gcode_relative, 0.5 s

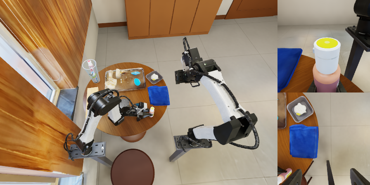R 284 -262 249, 47 0 -88, 0 -100 0, 69. L 187 -82 44, -8 -99 -12, -100 8 1, 23. Camera -193 2 900, 53 -2 -85, -7 -100 -3

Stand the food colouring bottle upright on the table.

T1 G91 G1 X0.0 Y0.0 Z0.0 A0.0 B0.0 C0.0 S69.5
T2 G91 G1 X-1.4 Y-0.5 Z-0.1 A0.0 B-0.2 C-0.4 S55.9
